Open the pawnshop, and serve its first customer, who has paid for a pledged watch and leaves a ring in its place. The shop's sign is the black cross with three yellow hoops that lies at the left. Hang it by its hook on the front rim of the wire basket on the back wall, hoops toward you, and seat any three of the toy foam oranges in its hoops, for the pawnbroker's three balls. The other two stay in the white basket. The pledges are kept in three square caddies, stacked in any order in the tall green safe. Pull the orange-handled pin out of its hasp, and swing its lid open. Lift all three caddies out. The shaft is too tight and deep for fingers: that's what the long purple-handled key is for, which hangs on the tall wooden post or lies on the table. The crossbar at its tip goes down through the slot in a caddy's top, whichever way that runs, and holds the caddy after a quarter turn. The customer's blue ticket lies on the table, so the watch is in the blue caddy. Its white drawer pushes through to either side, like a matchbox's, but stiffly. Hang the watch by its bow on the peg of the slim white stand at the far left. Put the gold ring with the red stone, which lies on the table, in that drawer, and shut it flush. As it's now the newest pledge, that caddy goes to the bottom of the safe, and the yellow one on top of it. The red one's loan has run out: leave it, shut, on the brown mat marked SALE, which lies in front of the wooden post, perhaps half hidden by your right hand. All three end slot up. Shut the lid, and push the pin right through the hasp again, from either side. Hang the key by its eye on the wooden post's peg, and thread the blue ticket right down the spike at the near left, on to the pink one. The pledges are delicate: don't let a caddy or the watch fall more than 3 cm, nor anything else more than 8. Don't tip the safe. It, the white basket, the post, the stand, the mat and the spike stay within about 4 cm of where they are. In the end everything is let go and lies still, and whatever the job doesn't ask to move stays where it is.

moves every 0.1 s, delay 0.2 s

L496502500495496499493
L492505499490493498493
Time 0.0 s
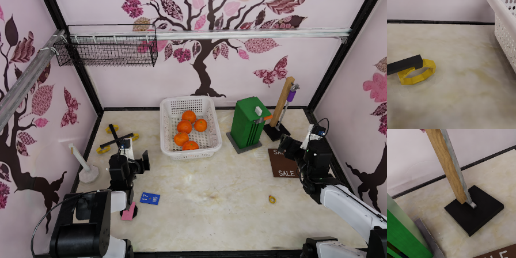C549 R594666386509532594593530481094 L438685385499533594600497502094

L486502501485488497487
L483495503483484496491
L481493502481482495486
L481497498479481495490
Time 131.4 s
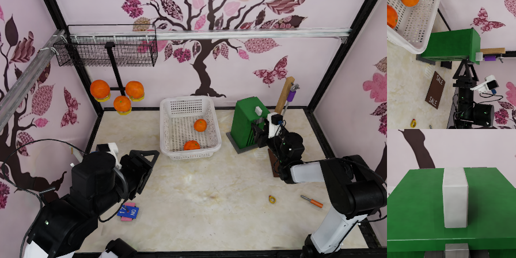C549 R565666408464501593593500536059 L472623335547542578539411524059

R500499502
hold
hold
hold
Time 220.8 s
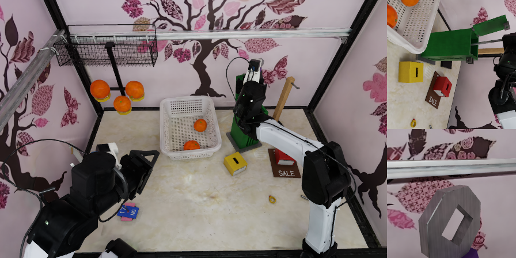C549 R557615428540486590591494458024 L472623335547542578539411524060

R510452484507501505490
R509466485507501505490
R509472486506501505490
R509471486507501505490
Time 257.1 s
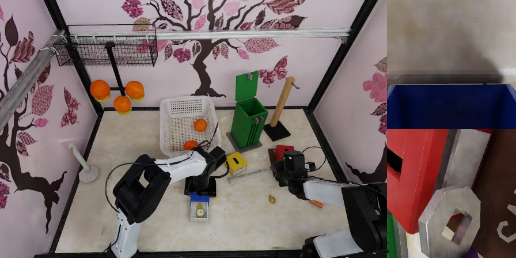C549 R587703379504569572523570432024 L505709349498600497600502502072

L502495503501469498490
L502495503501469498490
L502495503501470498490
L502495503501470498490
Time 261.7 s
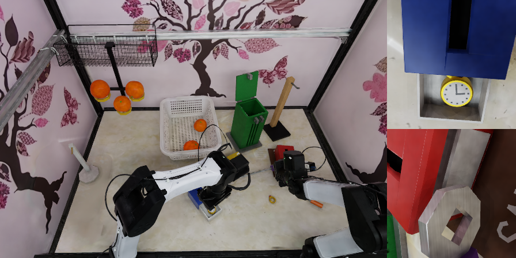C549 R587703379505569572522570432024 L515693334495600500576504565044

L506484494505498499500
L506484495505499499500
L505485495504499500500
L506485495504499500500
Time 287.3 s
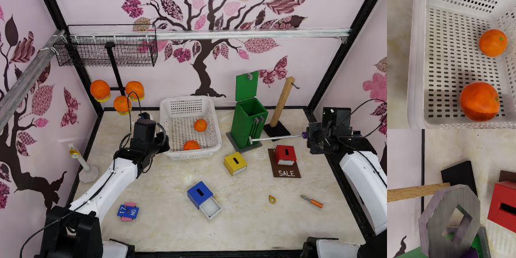C549 R606650382519567571507572431024 L471666386519563575593464506045

R514478499498504500490 L538507495491502503500
R511482499499503499490 L529505496493501503500
R505490498 L526506495493500503500
R502500496497501500490 L527507493493500504500
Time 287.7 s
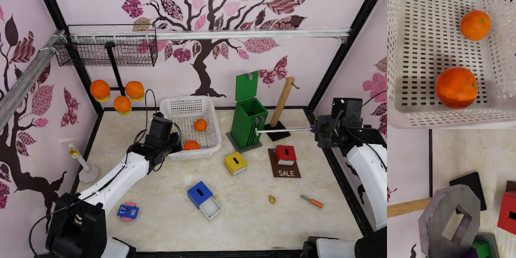C549 R610643383522567571505572431024 L483667385522568570594465504045

R502503497497501500490 L535508492492501504500
R502501498 L528507492493501504500
R502499498 L525507491494500504500
R502498498 L526508489494500505500
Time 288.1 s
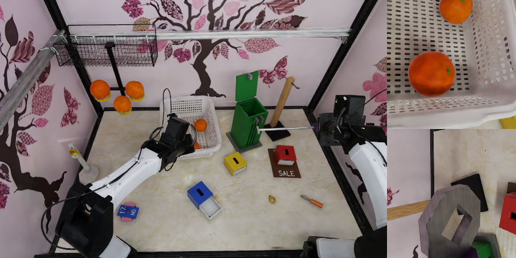C549 R610644382522568570504571430024 L495669383524572565594466502045

R502498499 L533509488494501506500
R501498499 L527508489494501505500
L524510488494501506500
L524510486495500506500
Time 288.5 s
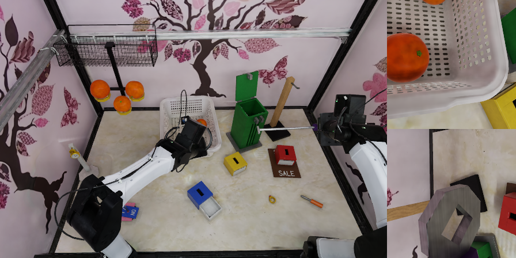C549 R610643382523568569504571429024 L506671380526575561595468500045

L531510484495501507500
L525510486496501506500
L523510486496501507500
L522511484496500508500
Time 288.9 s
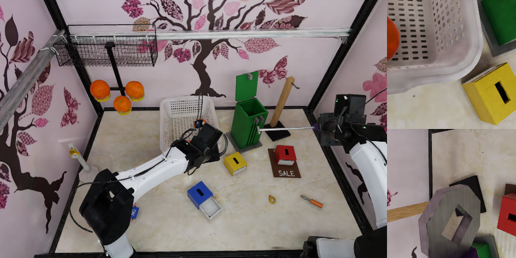C549 R610643382523569569504570429024 L517674375526578557595470497045

L528511482496501508500
L522511484497501507500
L520512482497500508500
L519512482497500508500
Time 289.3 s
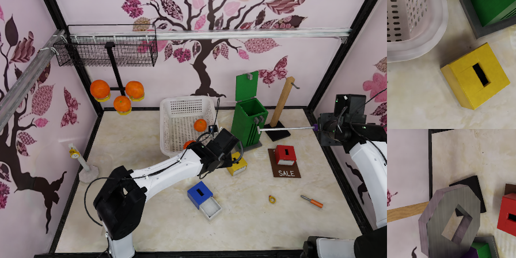C549 R610643382523569569504570429024 L527676370526580554596473494045

L526513480498501509500
L519512482498501508500
L518514481498500509500
L517514480499500509500
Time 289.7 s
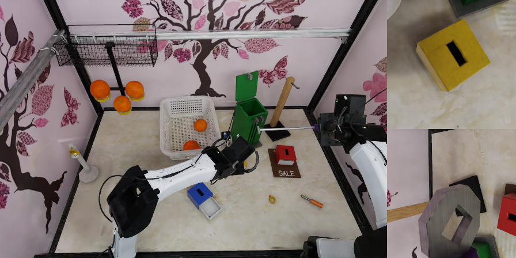C549 R610643382523569569504570429024 L537679364526582552596475491045

L523515478499501509500
L516514481499501509500
L516515480499501509500
L516515480500500509500
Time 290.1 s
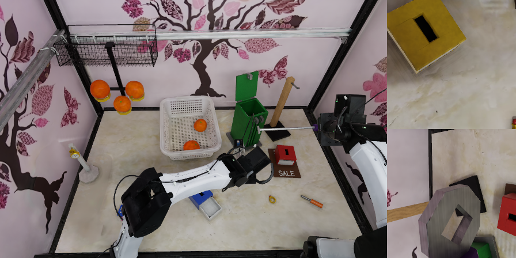C549 R610643382523569569504570429024 L546683357525583550597478487045

L521516476501501509500
L515515480501501509500
L514517479501501510500
L513517480501500510500
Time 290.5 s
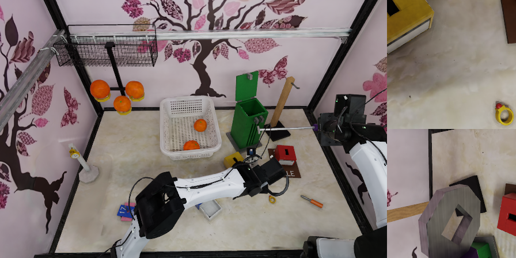C549 R610643382523569569504570429024 L555686349525584549597481484045

L516517480502500510500
L511517481501500510500
L507516483501501510500
L503513487501500509500
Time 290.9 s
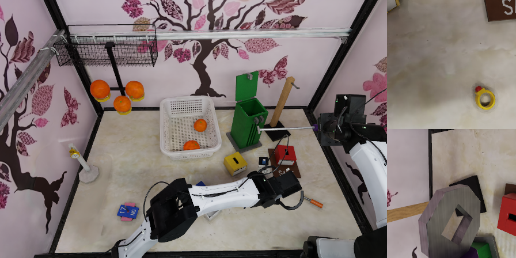C549 R610643382523569569504570429024 L563690343524584548597484481045

L501511491502500508500
L500511493502500508500
L499511493502500508500
L498510495502499508500
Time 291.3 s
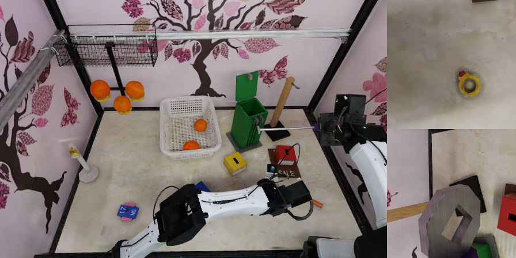C549 R610643382523569569504570429024 L567692339523585548597485479045

L497510495502499508500
L497509495502500508500
L497510495502500508500
L495509496502500508500
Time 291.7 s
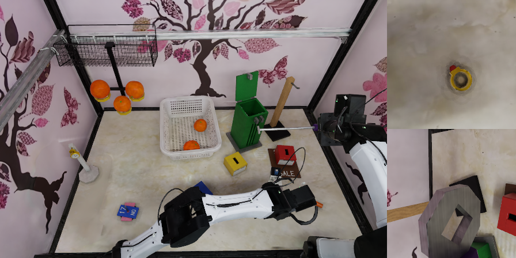C549 R610643382523569569504570429024 L570693337523585548597486479045

L493509498502499508500
L491508500502499507500
L491507501502499507500
L491507500502499507500
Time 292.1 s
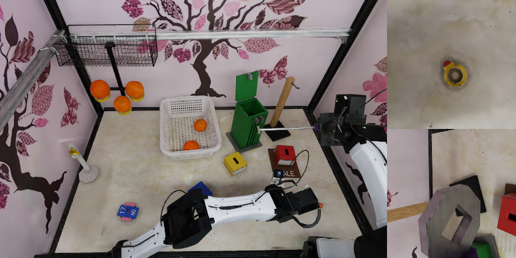C549 R610643382523569569504570429024 L571693336523585548597486478045

L491507501502499507500
L492507500501499506500
L494505500501500505500
L496502500
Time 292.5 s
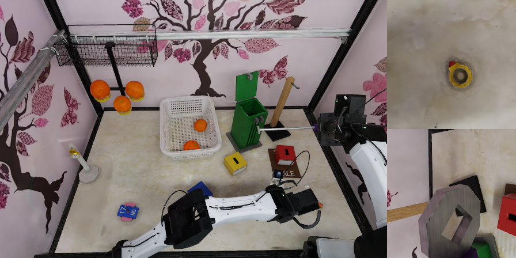C549 R610643382523569569504570429024 L569694336519585549597490479045

hold
hold
hold
hold
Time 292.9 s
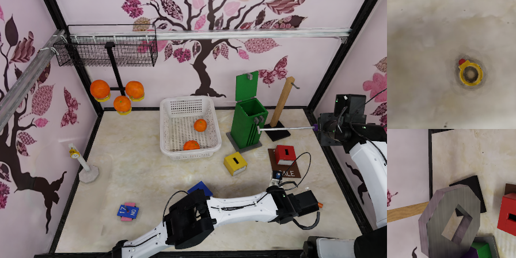C549 R610643382523569569504570429024 L568695336517585549598493479045

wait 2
L506506505
L512513511
L516522517
L517528520
L511521517
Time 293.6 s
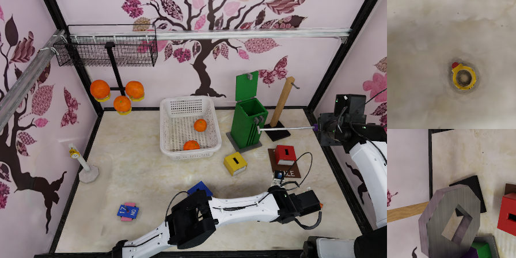C549 R610643382523569569504570429024 L572697337518585550597493478045

L510517518
L509512517
L510510514
L507514513499500498500
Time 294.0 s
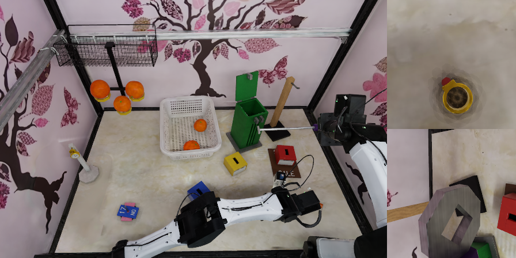C549 R610643382523569569504570429024 L575704341516585550597494478045

L505515511
L505513511
L505511510
L505509510
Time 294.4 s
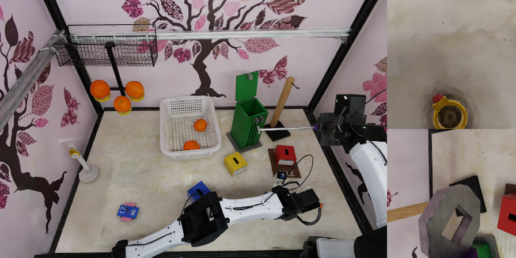C549 R610643382523569569504570429024 L577708343516585550598494479045

L504509510
L504509509
L503509509
L503508507
